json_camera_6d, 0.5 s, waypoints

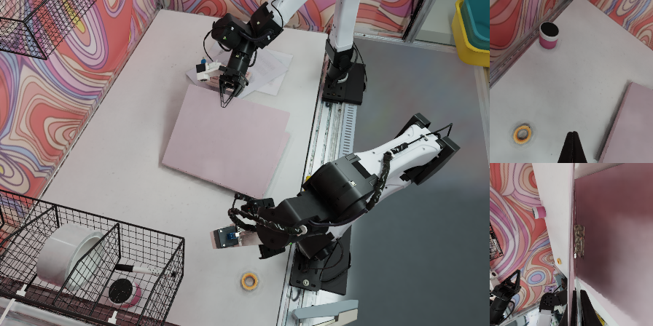R -57 -166 893, -33 94 5, 23 3 97, 5. L -21 139 620, -72 29 62, -22 -96 19, 0. Camera 810, 0 -51 -86
{"right": {"position": [-0.057, -0.166, 0.893], "rotation": [-0.914, -0.336, 0.230, 0.232, 0.034, 0.972], "gripper": 0.005}, "left": {"position": [-0.021, 0.139, 0.620], "rotation": [-0.653, 0.001, -0.758, -0.223, -0.956, 0.191], "gripper": 0.000}}

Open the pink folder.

{"right": {"position": [-0.062, -0.170, 0.866], "rotation": [-0.911, -0.341, 0.232, 0.232, 0.040, 0.972], "gripper": 0.045}, "left": {"position": [-0.017, 0.146, 0.609], "rotation": [-0.633, 0.054, -0.772, -0.275, -0.948, 0.159], "gripper": 0.000}}
